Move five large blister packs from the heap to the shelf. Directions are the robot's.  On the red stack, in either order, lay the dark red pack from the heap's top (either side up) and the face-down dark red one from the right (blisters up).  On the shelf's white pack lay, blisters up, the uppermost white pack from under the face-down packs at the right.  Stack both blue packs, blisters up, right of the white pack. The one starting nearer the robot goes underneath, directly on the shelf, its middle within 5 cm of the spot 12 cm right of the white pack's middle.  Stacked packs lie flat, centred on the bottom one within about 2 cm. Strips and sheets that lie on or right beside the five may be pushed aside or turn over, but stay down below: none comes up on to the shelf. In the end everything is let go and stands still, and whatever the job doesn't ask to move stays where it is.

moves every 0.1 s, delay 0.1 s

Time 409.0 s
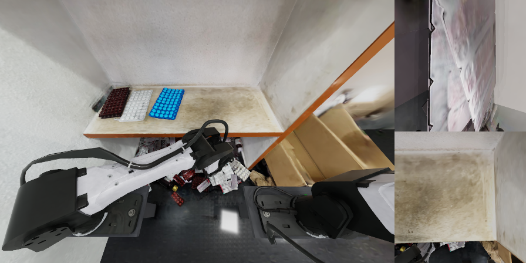C554 R545503322501586551600500497042 L534665338520547586518412544049

L502498501
L502498501
L502498501
L502498501
L502498501
L501498501
L501498501
L501498501
L501498501
L501498500
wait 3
L498502499
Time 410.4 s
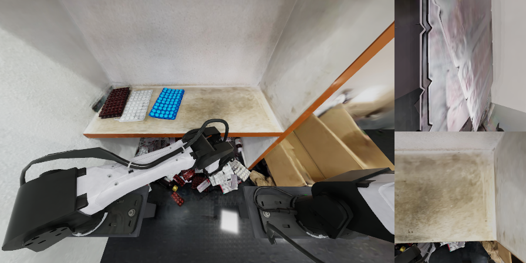C554 R545503322501586551600500497042 L535664338520547586517412544049

L498502499
L498500499500500500494
L497499498500499499494
L497499498
L497498498501498498500
L498497499502498498500
L497497498501498498500
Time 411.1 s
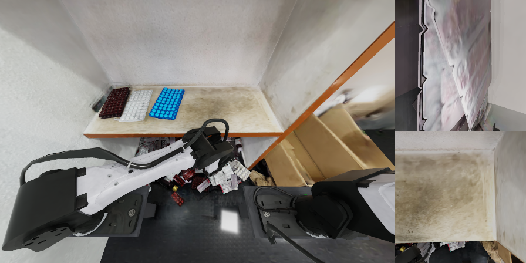C554 R545503322501586551600500497042 L535663339520545587514411543044

L497499497
L497501496
L499501496
L499502496
L499502497
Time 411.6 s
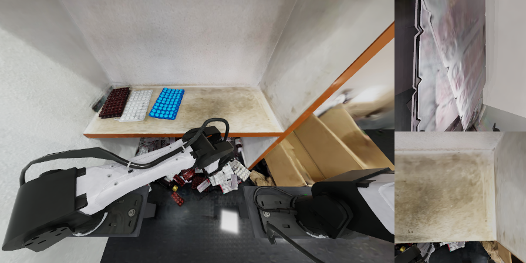C554 R545503322501586551600500497042 L534662339520544588512410543044

L499502496
L499502497
L499501498
hold
hold
hold
